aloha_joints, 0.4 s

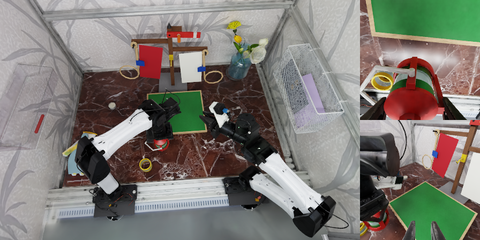R joints 31 41 37 -8 -16 -3, 232 -109 292, 66 73 -19, 74 -67 -1, 21. L joints -49 97 87 -80 1 -54, 199 74 160, -1 -1 -100, 10 -100 1, 66. Camera -135 4 987, 45 -2 -89, -7 -100 -1
[-0.850, 1.690, 1.521, -1.398, 0.018, -0.951, 0.69, 0.545, 0.711, 0.640, -0.137, -0.286, -0.051, 0.22]

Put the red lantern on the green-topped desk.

[-0.774, 1.719, 1.587, -1.424, 0.004, -1.097, 0.58, 0.817, 0.749, 0.464, 0.118, 0.022, 0.009, 0.21]
